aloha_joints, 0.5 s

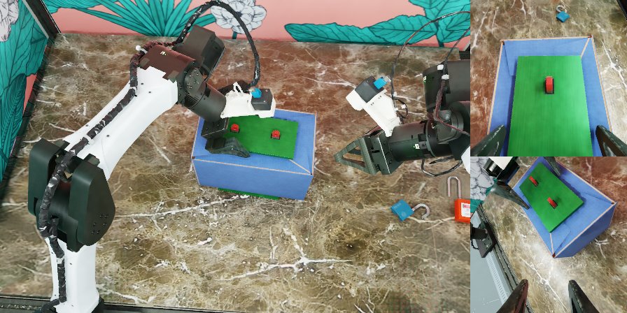R joints 6 88 81 -67 -43 -25, 303 -158 240, 13 71 -70, 64 -60 -49, 39. L joints -24 121 108 -62 40 68, 375 16 168, -9 -67 -73, -99 13 0, 95. Camera -3 3 873, 41 5 -91, 6 -100 -2
[-0.427, 2.107, 1.884, -1.081, 0.703, 1.182, 0.98, 0.105, 1.532, 1.420, -1.175, -0.758, -0.433, 0.41]

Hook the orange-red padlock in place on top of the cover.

[-0.386, 2.155, 2.058, -1.320, 0.711, 1.190, 1.00, -0.190, 1.244, 1.014, -0.903, -0.549, -0.456, 0.67]
